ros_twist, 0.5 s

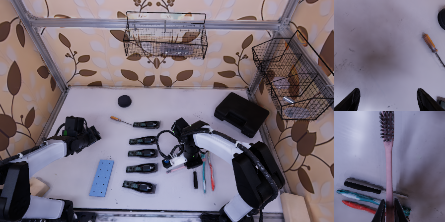R 218 -161 66, -1 0 -100, 95 32 -1, 9. L 337 292 70, 60 3 -80, 46 -83 31, 77. Camera -146 -72 862, 64 1 -77, 1 -100 0

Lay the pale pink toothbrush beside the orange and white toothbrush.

right_twist: {linear: {x: -0.014, y: -0.127, z: -0.010}, angular: {x: 0.00, y: 0.00, z: -1.67}}
right_gripper: {position: 0.004}
left_twist: {linear: {x: -0.104, y: -0.136, z: -0.005}, angular: {x: -0.45, y: 0.63, z: 1.04}}
left_gripper: {position: 0.055}
